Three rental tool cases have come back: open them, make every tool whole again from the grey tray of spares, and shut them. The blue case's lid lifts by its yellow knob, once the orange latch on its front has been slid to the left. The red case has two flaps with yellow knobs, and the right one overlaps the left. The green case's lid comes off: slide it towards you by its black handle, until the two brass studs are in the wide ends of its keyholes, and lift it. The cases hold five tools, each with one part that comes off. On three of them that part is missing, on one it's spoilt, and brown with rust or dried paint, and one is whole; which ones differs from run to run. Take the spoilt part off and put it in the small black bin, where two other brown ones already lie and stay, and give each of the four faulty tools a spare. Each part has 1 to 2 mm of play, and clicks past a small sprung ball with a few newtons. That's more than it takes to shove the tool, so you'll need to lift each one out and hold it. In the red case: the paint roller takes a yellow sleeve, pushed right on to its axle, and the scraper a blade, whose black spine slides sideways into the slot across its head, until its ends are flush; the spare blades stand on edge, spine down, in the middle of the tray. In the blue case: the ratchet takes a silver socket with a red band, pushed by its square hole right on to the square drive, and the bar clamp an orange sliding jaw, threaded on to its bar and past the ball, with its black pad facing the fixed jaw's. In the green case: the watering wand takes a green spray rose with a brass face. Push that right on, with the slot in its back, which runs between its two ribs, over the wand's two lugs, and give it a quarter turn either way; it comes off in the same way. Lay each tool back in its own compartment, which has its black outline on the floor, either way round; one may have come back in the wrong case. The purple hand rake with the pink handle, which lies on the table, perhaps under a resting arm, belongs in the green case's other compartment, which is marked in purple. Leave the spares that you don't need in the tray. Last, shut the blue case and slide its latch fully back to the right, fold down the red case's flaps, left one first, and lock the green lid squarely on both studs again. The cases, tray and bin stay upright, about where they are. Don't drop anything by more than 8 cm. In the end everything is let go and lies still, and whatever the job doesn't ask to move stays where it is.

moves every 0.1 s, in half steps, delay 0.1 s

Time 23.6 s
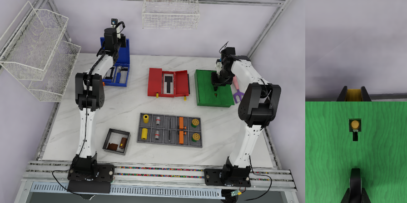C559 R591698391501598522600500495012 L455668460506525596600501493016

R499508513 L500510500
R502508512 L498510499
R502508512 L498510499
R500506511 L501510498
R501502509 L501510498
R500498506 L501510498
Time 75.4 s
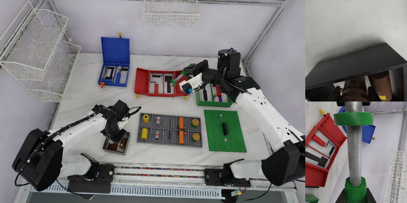C559 R537644370435547559467412533022 L459708316499600499586500449035

L505492509501500498514
L505492509500500500513
L506494507
L502496505
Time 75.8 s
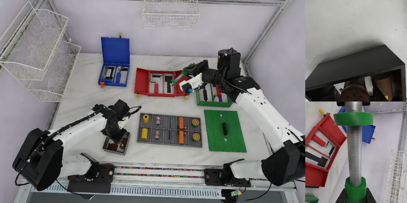C559 R537644370435547560467412533022 L460707317500600500586500449048

hold
hold
hold
hold
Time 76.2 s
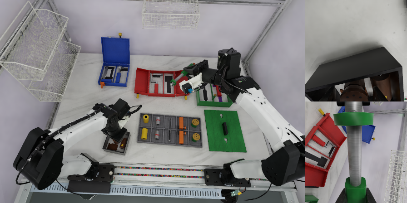C559 R537644370435547560467412533022 L460707317500600500586500449048

hold
L500482500512500492500
L502464501524500484500
L502444501538500477500
